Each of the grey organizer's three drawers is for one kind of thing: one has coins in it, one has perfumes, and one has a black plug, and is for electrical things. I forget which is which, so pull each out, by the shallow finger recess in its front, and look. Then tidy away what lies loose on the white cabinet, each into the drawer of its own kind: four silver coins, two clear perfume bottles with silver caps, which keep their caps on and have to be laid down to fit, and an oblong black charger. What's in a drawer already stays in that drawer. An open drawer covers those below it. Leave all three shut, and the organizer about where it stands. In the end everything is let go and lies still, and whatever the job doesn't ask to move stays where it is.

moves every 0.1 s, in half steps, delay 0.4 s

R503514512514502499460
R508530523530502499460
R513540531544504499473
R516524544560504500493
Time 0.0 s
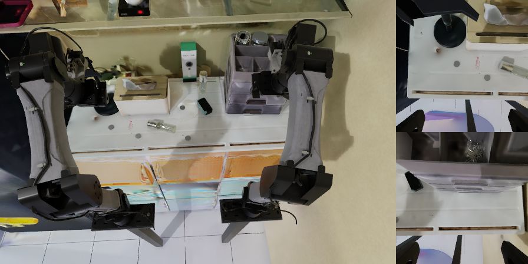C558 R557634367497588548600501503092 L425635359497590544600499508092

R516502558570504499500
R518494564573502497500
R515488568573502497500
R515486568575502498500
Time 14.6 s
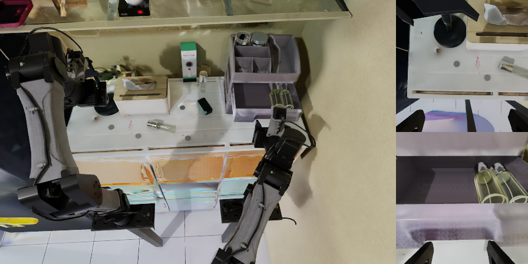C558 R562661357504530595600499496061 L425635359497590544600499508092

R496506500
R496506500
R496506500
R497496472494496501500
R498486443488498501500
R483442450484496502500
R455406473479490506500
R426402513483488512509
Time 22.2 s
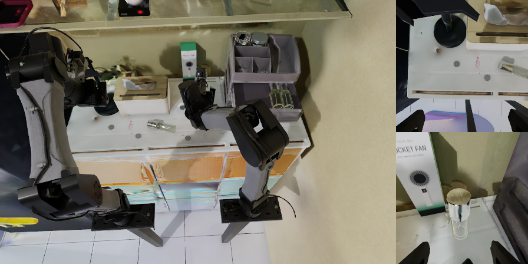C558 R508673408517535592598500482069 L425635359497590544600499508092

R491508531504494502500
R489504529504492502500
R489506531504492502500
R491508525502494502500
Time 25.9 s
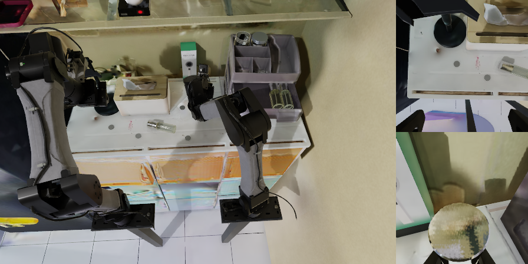C558 R511682423520535592598498479033 L425635359497590544600499508092

R492502499
R494502499
R496502500
hold
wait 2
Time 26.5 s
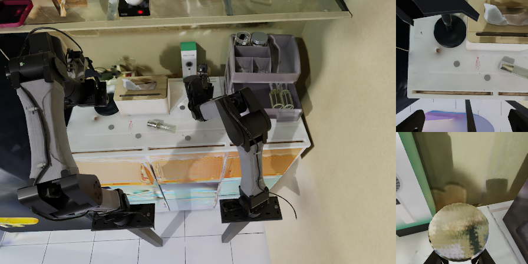C558 R511682423518535592598499481033 L425635359497590544600499508092

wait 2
R498472496
R497444494
R495404473495506510500
R493364451492510519500
R500342426493520533500
R499372436497518530500
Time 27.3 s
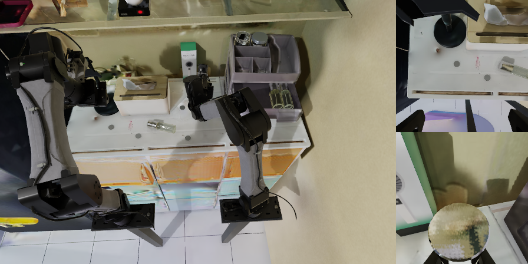C558 R510682423518535592598498481033 L425635359497590544600499508092

R510402419489524531500
R528434406481530530500
R536428387476536534500
R542400382482538540500
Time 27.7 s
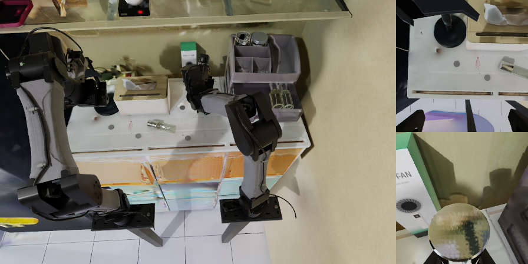C558 R508663418516540590597510479033 L425635359497590544600499508092

R550386383486540543500
R562396386484540543500
R564412388478536542500
R568430390474532542500
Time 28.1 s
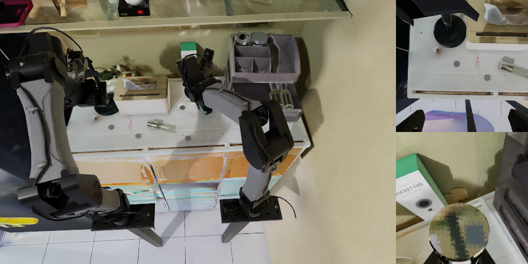C558 R509656407517553583592523467033 L425635359497590544600499508092

R573438395470530541500
R589450401470530539500
R596456407470528537500
R579472418473520529500
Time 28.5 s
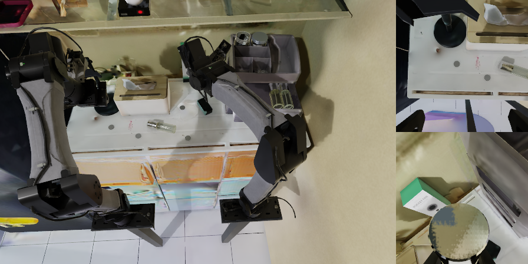C558 R514640395516562577578540452033 L425635359497590544600499508092

R576478421475518528500
R576482423477516528500
R580480426479516526500
R582476426483516528500
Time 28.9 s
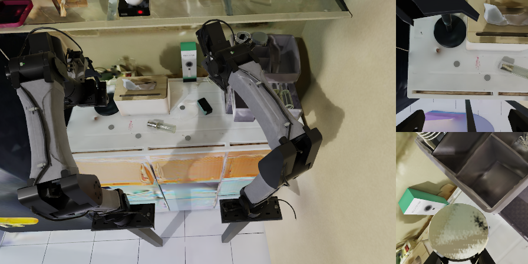C558 R527633388513574566561547436033 L425635359497590544600499508092

R576478427485516531500
R570482429485512529500
R561490434486512535500
R555494439486512541500
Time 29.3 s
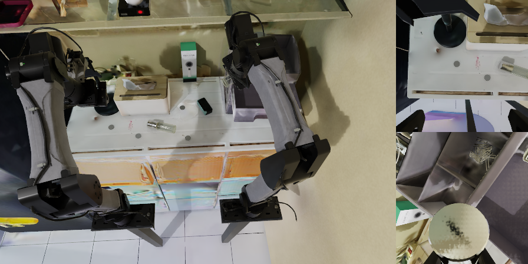C558 R539632383509582557547547425033 L425635359497590544600499508092

R533506455485514545500
R507516471483512547500
R475542493481508544500
R461566510476510542500
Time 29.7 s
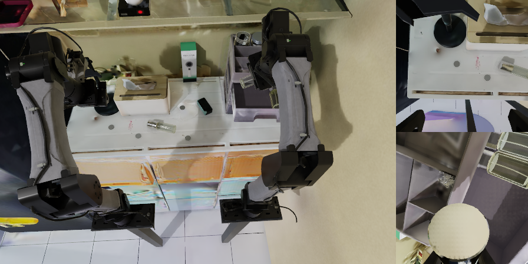C558 R554633378502586550528548417033 L425635359497590544600499508092

R463566510478512534500
R471570507483510524500
R478562504490508517500
R484554500495504512500
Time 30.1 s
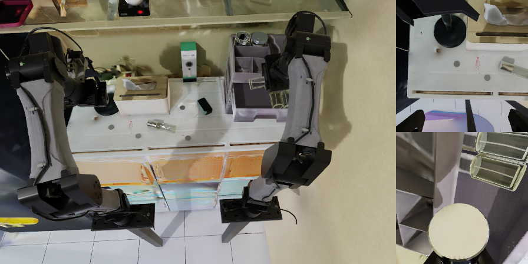C558 R557637379489589545514546412033 L425635359497590544600499508092

R486542501497504508500
R486532501499502506500
R486522497499502506500
R487520493
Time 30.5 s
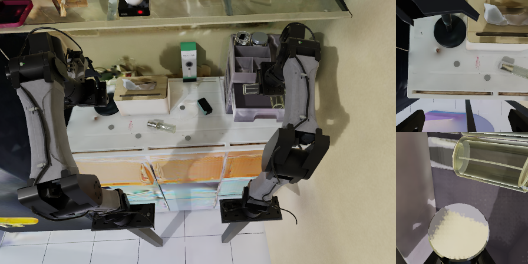C558 R555649381483591539506540409033 L425635359497590544600499508092

R485518488
R485520486
R486518484
R486518484
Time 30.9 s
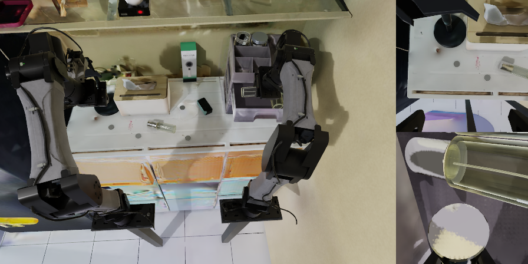C558 R555653383482590540505541409033 L425635359497590544600499508092

R486514484
R486508482
R486502480
R486500480
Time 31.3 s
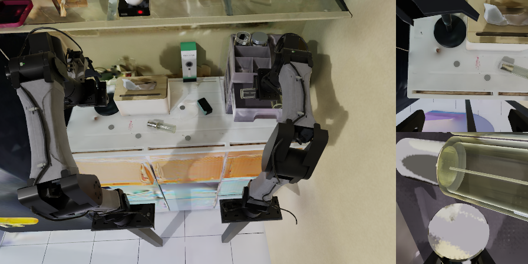C558 R555657384482590540505541409033 L425635359497590544600499508092

R486500478
R486500478
R486502478496502504500
R486500478496502504500
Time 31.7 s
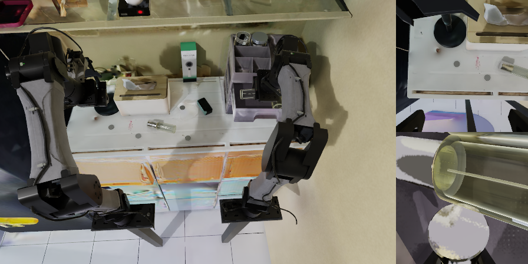C558 R555658385482590540505542409033 L425635359497590544600499508092

R486502476496500504500
R484502476496500504500
R484502476
R486500476
R486500476
R484500476
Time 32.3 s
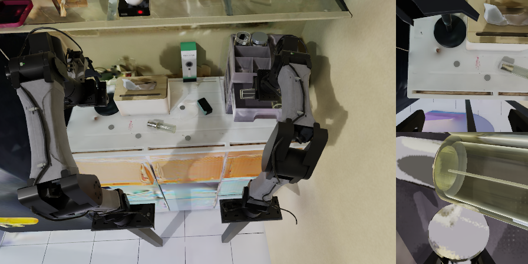C558 R555658385482590540505542409033 L425635359497590544600499508092

R484500476
R486500476
R486500476
R484500476
R486500476
R486500476
R486500476
R484500476
R485500474496500504500
R483496472496500504500
R485494474
R485492474
R485492474498500504514
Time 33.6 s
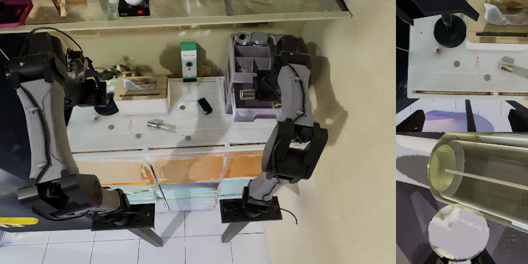C558 R555659384482590539504541409033 L425635359497590544600499508092

R485492474498500504509
R484492476498500504505
R486494476
R486494476
